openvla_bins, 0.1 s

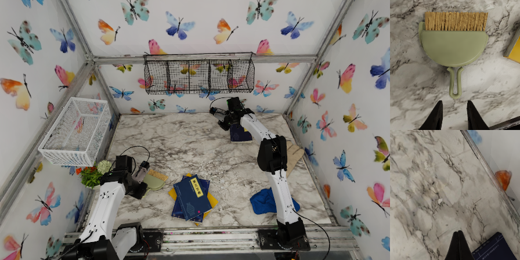R 147 -42 1071, -39 13 91, 51 -79 33, 0. L -243 270 808, 11 43 90, 92 29 -25, 31. Camera 878, 0 -64 -77

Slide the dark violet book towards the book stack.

146 126 131 127 134 135 0 128 128 128 128 128 128 87
